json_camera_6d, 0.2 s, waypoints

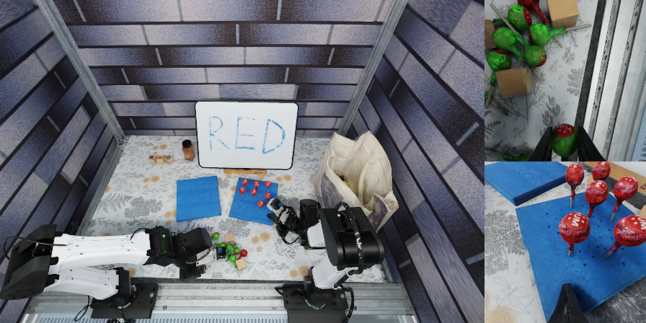R 110 216 914, -67 -9 73, 60 -64 48, 0. L -133 350 765, 30 58 75, 14 75 -64, 26. Camera 873, 0 -64 -77
{"right": {"position": [0.110, 0.216, 0.914], "rotation": [-0.427, -0.764, -0.484, 0.603, -0.639, 0.478], "gripper": 0.000}, "left": {"position": [-0.133, 0.350, 0.765], "rotation": [0.942, -0.303, -0.144, 0.145, 0.753, -0.642], "gripper": 0.026}}

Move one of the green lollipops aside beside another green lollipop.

{"right": {"position": [0.111, 0.230, 0.917], "rotation": [-0.431, -0.795, -0.427, 0.611, -0.605, 0.511], "gripper": 0.001}, "left": {"position": [-0.129, 0.353, 0.779], "rotation": [0.922, -0.339, -0.185, 0.152, 0.758, -0.634], "gripper": 0.000}}
